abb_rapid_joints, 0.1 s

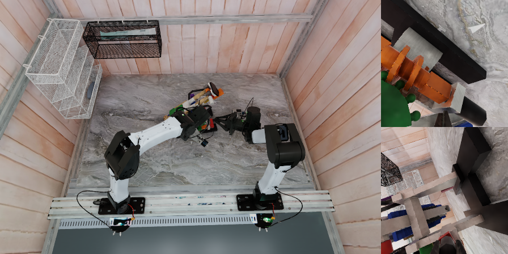R joints 3 104 38 39 -56 84, 381 -144 90, 45 86 -26, -39 -8 -92, 15. L joints -51 111 91 -52 -25 84, 330 12 109, 50 6 -87, -66 67 -34, 0. Camera -148 -5 966, 49 0 -87, -2 -100 -1
T_ROB_R: MoveAbsJ [2.6,104.3,38.3,38.9,-56.2,84.4], vmax, fine, tool0;
T_ROB_R: g_MoveTo 15.0;
T_ROB_L: MoveAbsJ [-50.7,111.0,90.5,-51.6,-25.3,84.1], vmax, fine, tool0;
T_ROB_L: g_MoveTo 0.0;

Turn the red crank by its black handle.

T_ROB_R: MoveAbsJ [2.6,104.8,38.2,39.5,-55.9,84.9], vmax, fine, tool0;
T_ROB_R: g_MoveTo 10.1;
T_ROB_L: MoveAbsJ [-50.6,111.5,90.1,-51.7,-24.8,84.0], vmax, fine, tool0;
